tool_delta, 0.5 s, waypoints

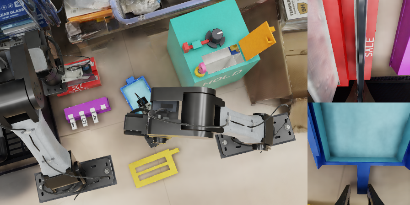R 18 1140 96, 0 100 0, 85 0 53, 28. L -296 1085 247, -1 100 -1, 25 0 -97, 7. Camera 1157, 0 99 17, 100 0 0

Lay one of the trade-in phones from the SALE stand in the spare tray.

R561510320547485475501 L520524405523507517493
